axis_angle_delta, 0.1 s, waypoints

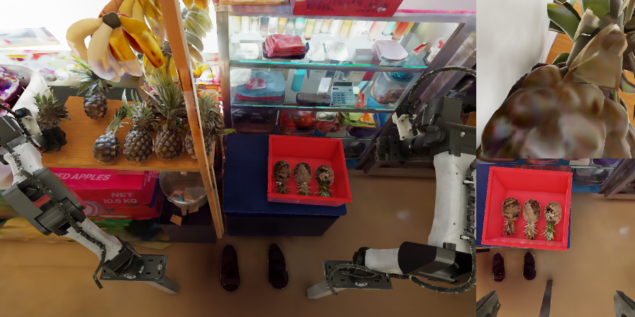R 283 -412 939, 49 1 -87, 3 -100 1, 93. L 380 696 836, 72 27 -64, 40 -91 6, 86. Camera -154 16 1555, 55 2 -84, 3 -100 0

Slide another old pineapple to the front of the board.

right position: 0.0 0.0 0.0
left position: -2.2 0.5 1.6; rotation: 0.52 -0.57 0.63 4.3; gripper: 4.6
